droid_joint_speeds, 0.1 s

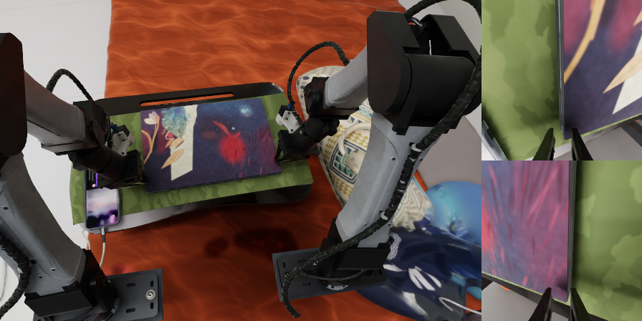R joints -8 121 51 -25 -20 -12, 285 -191 37, -2 35 -94, 6 -94 -35, 19. L joints 3 116 43 -17 20 0, 263 169 35, 1 -34 -94, 6 -94 34, 19. Camera -23 7 706, 42 -12 -90, -14 -99 7

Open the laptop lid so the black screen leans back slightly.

[0.01, 0.03, -0.01, 0.03, 0.01, 0.04, 0.79, -0.01, 0.02, -0.01, 0.04, 0.00, -0.01, 0.81]
